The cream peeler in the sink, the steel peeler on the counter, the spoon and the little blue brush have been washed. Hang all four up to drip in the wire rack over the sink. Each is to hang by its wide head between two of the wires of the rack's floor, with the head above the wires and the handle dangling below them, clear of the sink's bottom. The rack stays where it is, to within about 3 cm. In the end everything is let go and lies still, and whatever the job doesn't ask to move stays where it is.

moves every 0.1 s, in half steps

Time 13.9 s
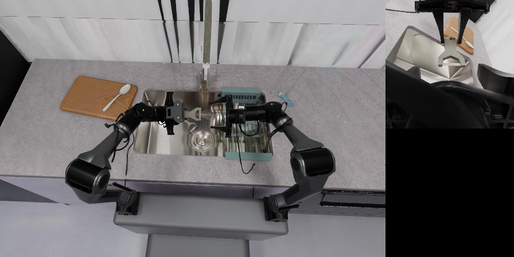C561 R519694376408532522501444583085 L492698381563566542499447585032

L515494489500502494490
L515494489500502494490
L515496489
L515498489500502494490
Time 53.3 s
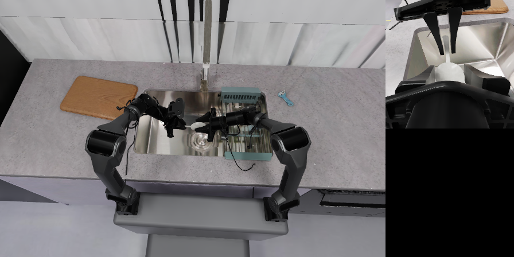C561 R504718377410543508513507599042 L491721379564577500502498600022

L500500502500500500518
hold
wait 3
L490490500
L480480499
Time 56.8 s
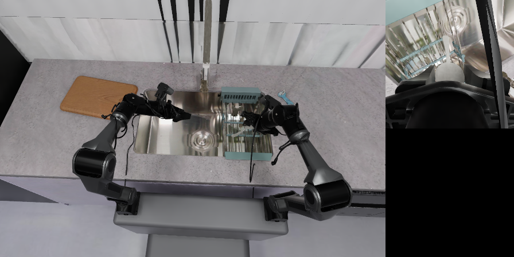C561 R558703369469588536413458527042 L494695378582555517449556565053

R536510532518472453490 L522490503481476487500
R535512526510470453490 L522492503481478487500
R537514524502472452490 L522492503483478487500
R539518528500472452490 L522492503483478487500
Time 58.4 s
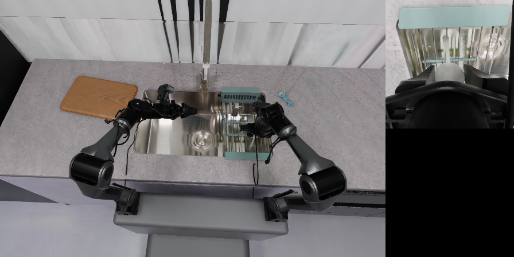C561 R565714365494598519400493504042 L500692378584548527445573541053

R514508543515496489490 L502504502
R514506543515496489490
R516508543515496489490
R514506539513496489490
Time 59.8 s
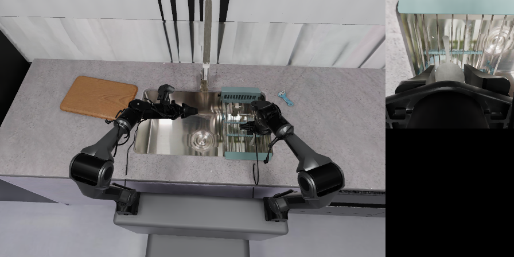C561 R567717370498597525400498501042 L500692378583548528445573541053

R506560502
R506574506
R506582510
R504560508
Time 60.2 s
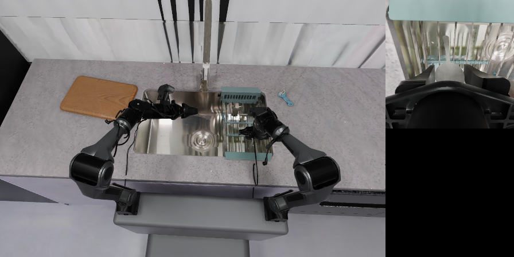C561 R567729370498597524400498500042 L500692378583548528445573541053

R504562506
R504568506
R506558504
R506558502
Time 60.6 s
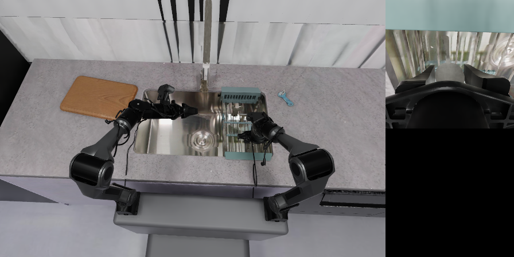C561 R568739371499597524400499499042 L500692378583548528445573541053

R506558502
R504554500
R504544498
R504530498
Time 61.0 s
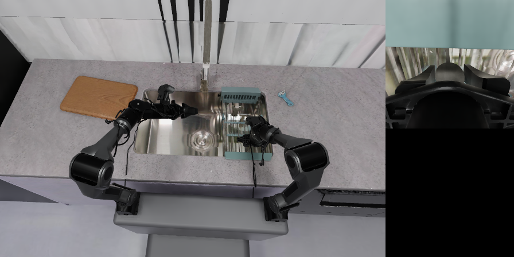C561 R568748371499597524400499499042 L500692379583548528445573541053

R504520498
R504512498
R504506496
R502504496
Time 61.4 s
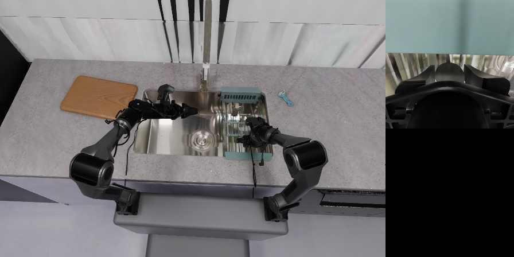C561 R568749371499597525400499499042 L500692379583548528445573541053

R502504496
R502504494498504502518
R502504494498504502518
R502504494498504502516
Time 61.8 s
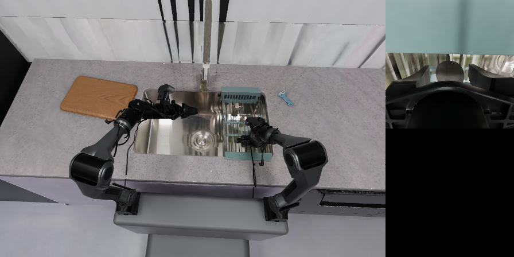C561 R568749371499597525400499499057 L500692379583548528445573541053

R502504496
R502504496
R502504496
R502504496
R502478494
R500452494
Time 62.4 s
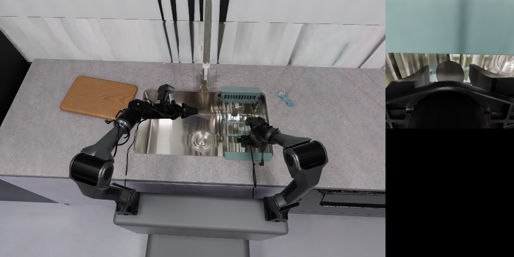C561 R569749371498597525400499500059 L500692379583548528445573541053

R500416500496510504500
R496388510498516506500
R497396522497528512500
R499418526495538518500
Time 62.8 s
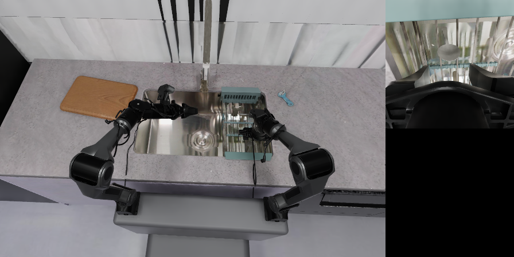C561 R569735374498597524401495509059 L500692379583548528445573541053

R504444532495546520500
R506460534495548520500
R508474536493550520500
R510482538493548522500
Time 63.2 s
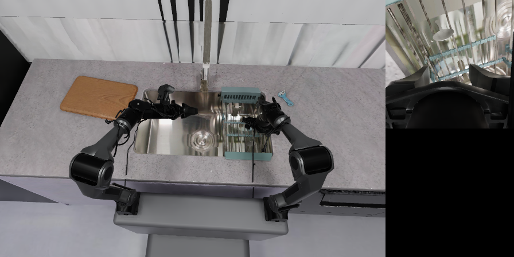C561 R571730380495597523407487535059 L500692379583548528445573541053

R512484537493550522500
R512484537495548522500
R514482537495548522500
R516482535495548522500
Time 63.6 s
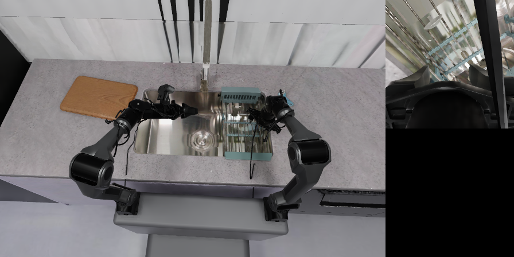C561 R574730386491597522421480558059 L500692379583548528445573541053

R518482535495550522500
R520480535495550522500
R520478535497548524500
R520478535497548524500
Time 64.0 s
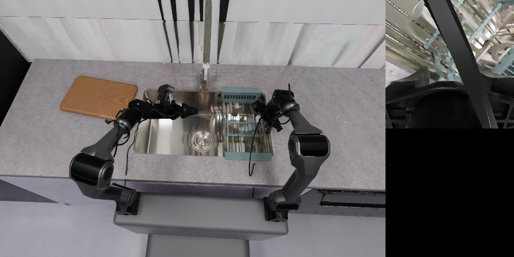C561 R580730392488597522442475577059 L500692379583548528445573541053

R522476533497548524500
R522474533497548524500
R524472533497548524495
R524470535499548526495
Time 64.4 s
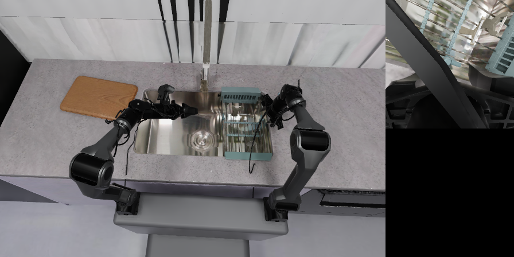C561 R586730398485596523467473590056 L500692379583548528445573541053

R524468535499548526500
R524464535499548526500
R524462535499548526500
R526462533501548526500
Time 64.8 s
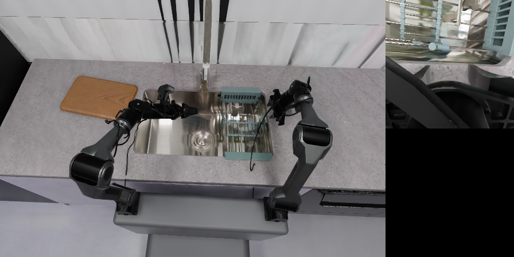C561 R592729404483595527495472596055 L500692379583548528445573540053

R526460533501546526500
R526460533501546526500
R524456535501546526495
R524456535503548526495
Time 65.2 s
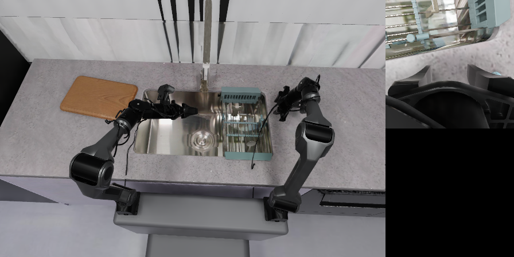C561 R600729409481594530523475594052 L500692379583548528445573540053

R524454535505548526500
R526454533505546526500
R526452535505546526500
R526452535507546526500
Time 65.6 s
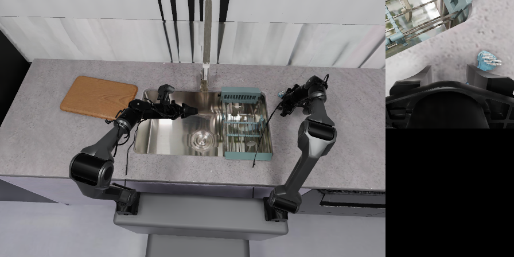C561 R607728414482592534550479584050 L500692379583548528445573540053

R524450533507548526500
R524448535507546526500
R509450526509532522500
R507448524509528520500
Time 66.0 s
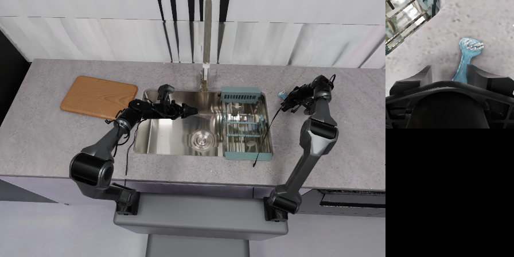C561 R612728418482591537569485570050 L500692379583548528445573540053

R505448522511526519500
R507446524511528517500
R501446520511520513500
R499444520513518513500
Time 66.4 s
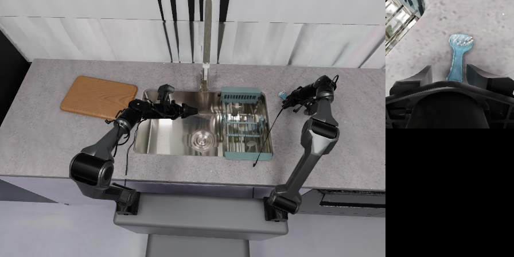C561 R615728419482591538579489561050 L500692379583548528445573540053

R499444522513516513500
R503444522513516513500
R503444522513518511500
R503444520513518513500
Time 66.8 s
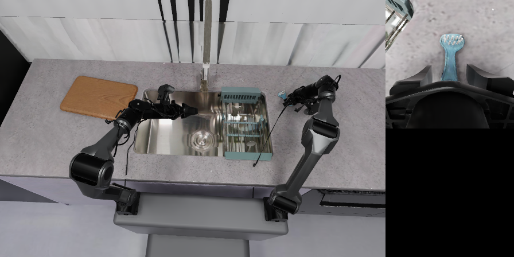C561 R617728421483590540584492553050 L500692379583548528445573540053

R499442518515514511500
R495442518514510509500
R491442516514504507500
R487444515514502507500
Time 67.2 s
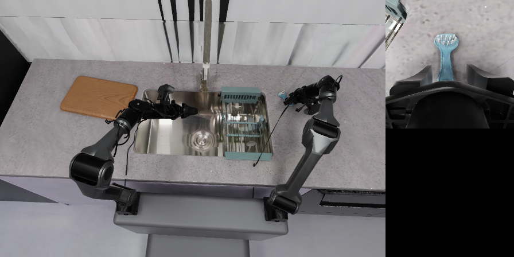C561 R619728421483590541587494549050 L500692379583548528445573540053

R487444513514502505500
R487444511514500505500
R487444511512500505500
R488448509512500503500
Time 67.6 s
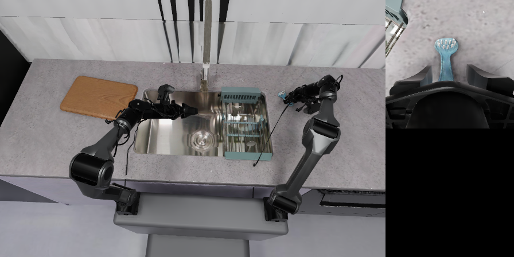C561 R618726423482588544587494548050 L500692379583548528445573540053

R492458504508500502500
R494476500
R496492498
hold
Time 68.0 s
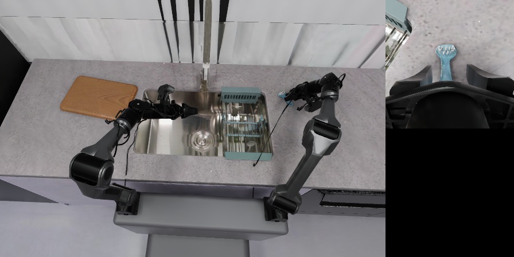C561 R617722423482587546587493548050 L500692379583548528445573540053

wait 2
R496524506
R494548510
R495560512
R493570514
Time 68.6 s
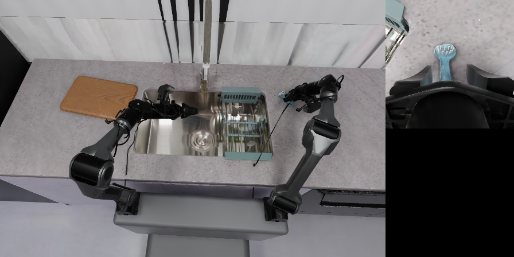C561 R617725424482586547588493547050 L500692379583548528445573540053

R493564512498498500493
R492556510498498500493
R494546506498498500493
R494540504
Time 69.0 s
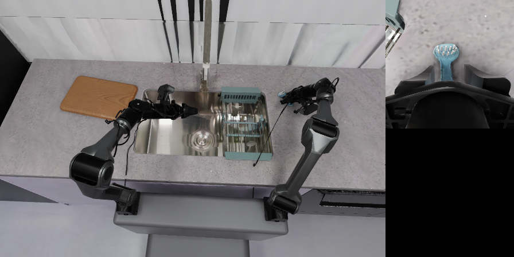C561 R616731425481587547588493547042 L500692379583548528445573540053

R494534502
R494530502
R496526500
R496522500
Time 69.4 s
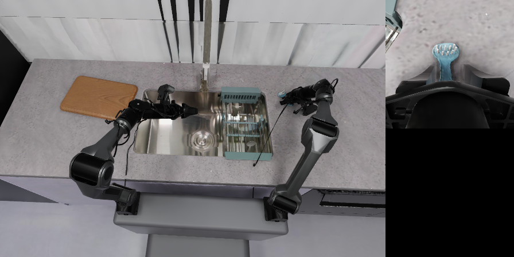C561 R617733426482586547588493547041 L500692379583548528445573540053

R496522500
R494522500
R496520500
R496516498
R498510498500500500460
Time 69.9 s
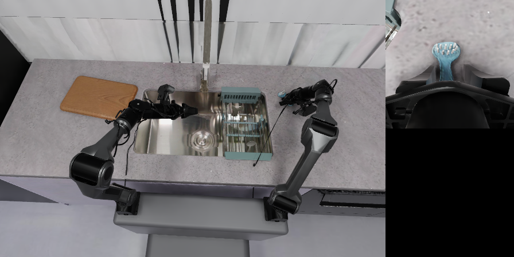C561 R616734426481587546588493548034 L500692379583548528445573540053

R498508498500500500460
R500508498500500498473
R504508498498500498482
R502508496498500498482
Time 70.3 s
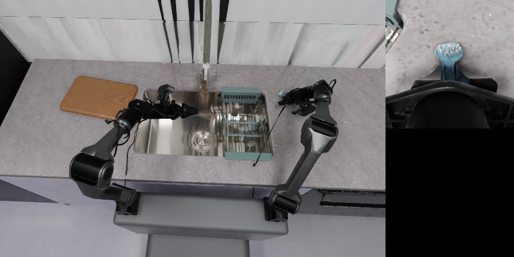C561 R615734426481586547588493548019 L500692379583548528445573540053

R502506496498500498482
R506478492
R507452486
R495428476500496502490
R483404471504492502490
R475390473510490504490
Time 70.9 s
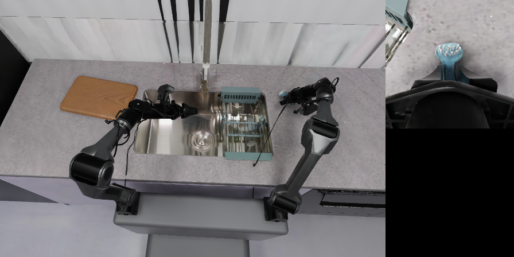C561 R614727423480587546586493550019 L500692379583548528445573540053

R455404472512484505490
R436426469514480507490
R418440468517476511490
R435454479512480509490
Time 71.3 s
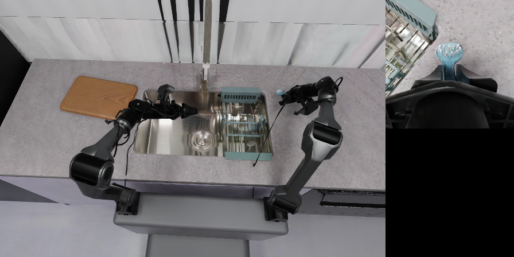C561 R606718417473584548581493558019 L500692379583548528445573540053

R433456483514480509490
R425458482516480509490
R415458474519476511490
R433462485516482509490
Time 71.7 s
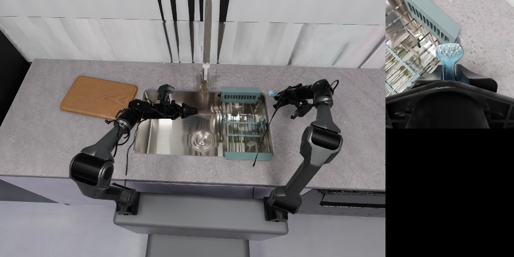C561 R595715413465580549574491567019 L500692379583548528445573540053

R431462485519482511490
R425464482519482511490
R413464476519478513490
R431468483515482511490
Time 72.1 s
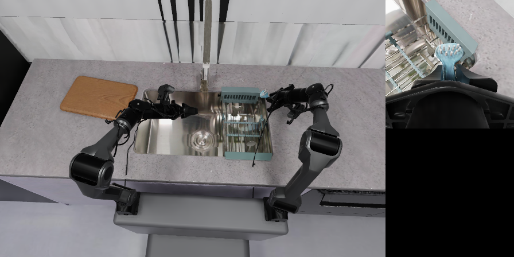C561 R585712409457575551567488573019 L500692379583548528445573540053

R429468483517482511490
R423468480517482513490
R413468474519478513490
R429472481515482513490
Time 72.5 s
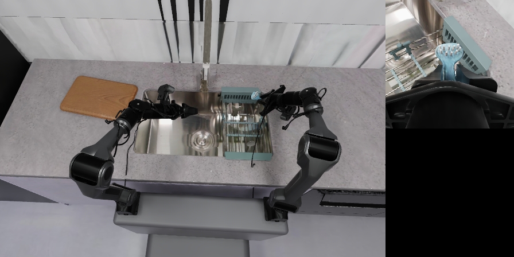C561 R574710406450569552560484579019 L500692379583548528445573540053

R427472482515482513490
R423474478515482515490
R411472472517478515490
R427474480515482515490
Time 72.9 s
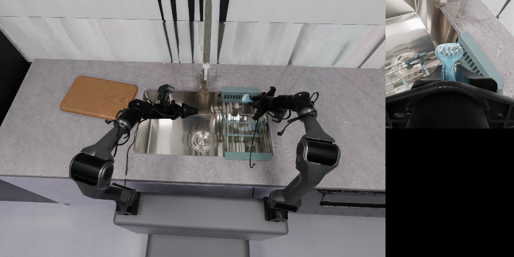C561 R563709402443564552552479583019 L500692379583548528445573540053

R427474478515482515490
R423474476515482515490
R410472470517478517490
R427474478513482515490
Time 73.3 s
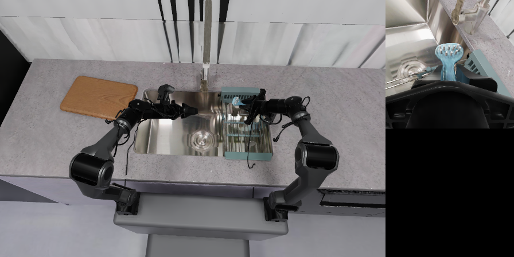C561 R552707397436558550544474586019 L500692379583548528445573540053

R427474476513480515490
R421472474515480515490
R408472468517476517490
R425474474513480517490
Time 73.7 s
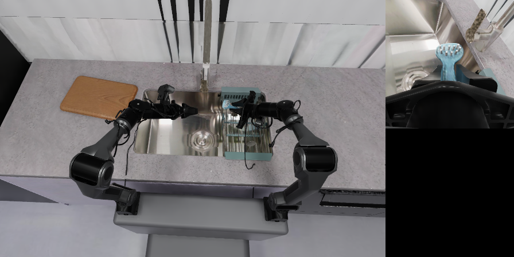C561 R541706393430552548536468588019 L500692379583548528445573540053

R425472474513480517490
R422470470513478517490
R412468466515476519490
R426470470513478519490
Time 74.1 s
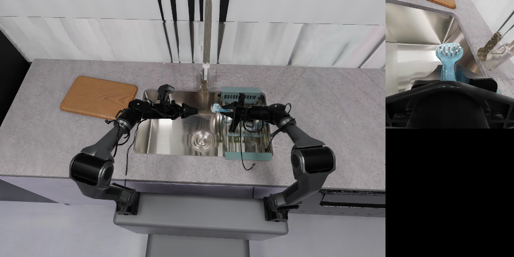C561 R530706389423547544528463588019 L500692379583548528445573540053

R435470473511482517490
R443470477509484518490
R445470477507484516490
R451470476507484516490
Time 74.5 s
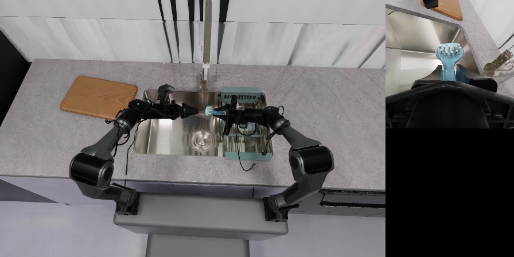C561 R523705385420543542524458588019 L500692379583548528445573540053

R457472480505486516490
R463472482505488516490
R467472484503488516490
R467474484503488516490
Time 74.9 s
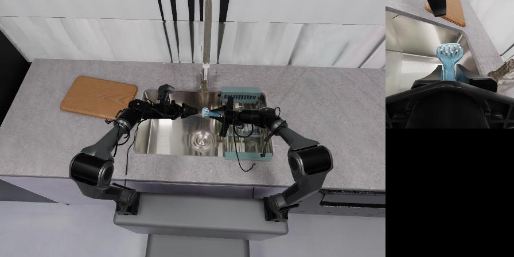C561 R520704384418541540521456587019 L500692379583548528445573540053

R467472484501488516490
R467474484501488516490
R471474485501490514490
R477476489499492514490
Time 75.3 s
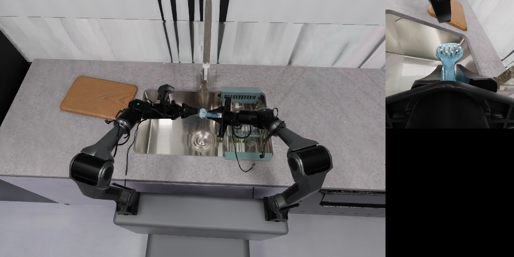C561 R517704382417539539519455587019 L500692379583548528445573540053

R482478491499492514490
R484476493499492514490
R484476493499492514490
R484476493497492514490
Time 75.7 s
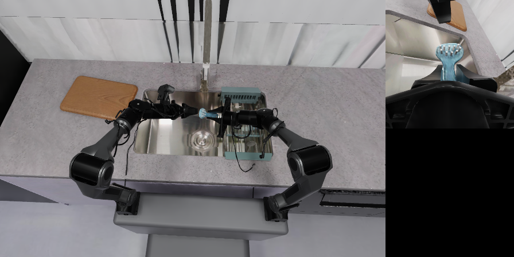C561 R517703382417539539520455587019 L500692379583548528445573540053

R484478491499492512490
R488482493498492510490
R492488496500496506490
R494492498
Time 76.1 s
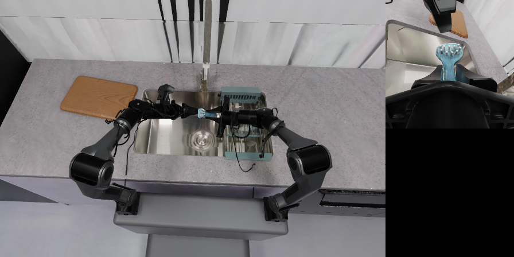C561 R515701381414535537520456588019 L500692379583548528445573540053

hold
hold
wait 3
L516508503
L532518508500496502500
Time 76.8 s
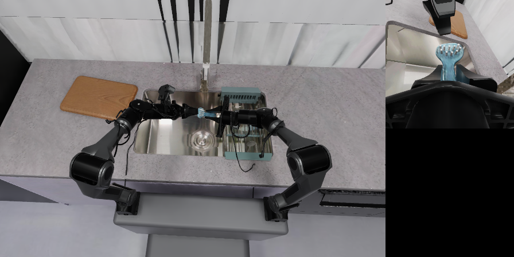C561 R515701381414535537520456588019 L502693378583548527445573540053

L541520512
L537518514502494502500
L529512515502494500495
L525504511504496500495
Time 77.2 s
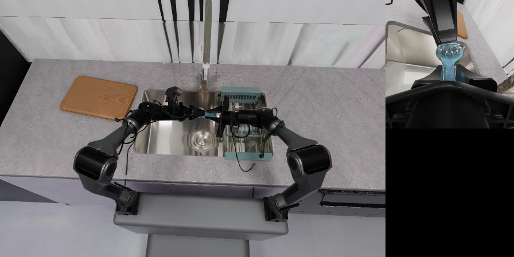C561 R515701381414535537520456588019 L508697380582549529443573538050

L517500511504498500494
L512498509
L508494508506500500500
L508492506508500500500
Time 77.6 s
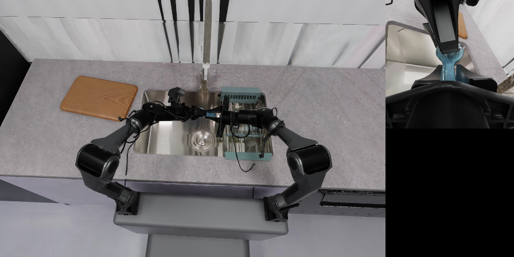C561 R515701381414535537520456588019 L510698381582549529443573536046

L506490506508502500500
L502490504506502500500
L500490504
L500488502
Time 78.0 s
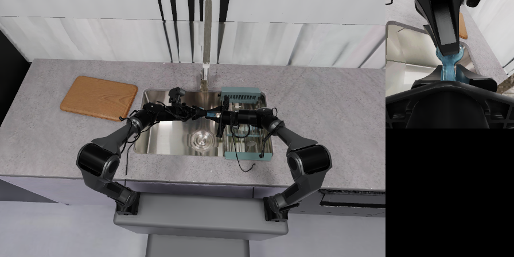C561 R515701381414535537520456588019 L510699381582549529443573537046

L500486502
L500488502
L500492500504502500460
L500494500502502502460
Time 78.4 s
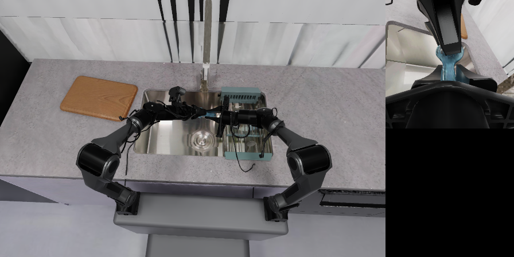C561 R515701381414535537520456588019 L510697381582549530443573538028

L498496498502500502468
L498498500500500500476
L498500500500500500476
L498500500500500500476
R502500500500500500523
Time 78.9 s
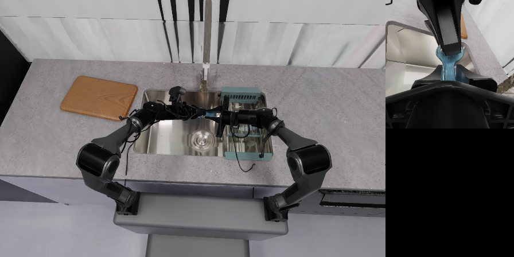C561 R515701381414535537520456588021 L511697381582549530443573539025

R502500500500500500523
R502500500500500500518
hold
hold
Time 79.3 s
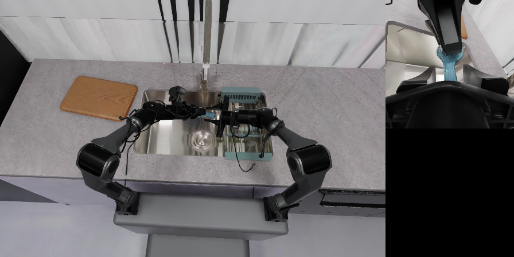C561 R515701381414535537520456588040 L510697382582549530443573538025

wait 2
R524492493
R545484486
R567480475502496496500 L504512502498500504490
R576484466502494492500 L508524504496500510490
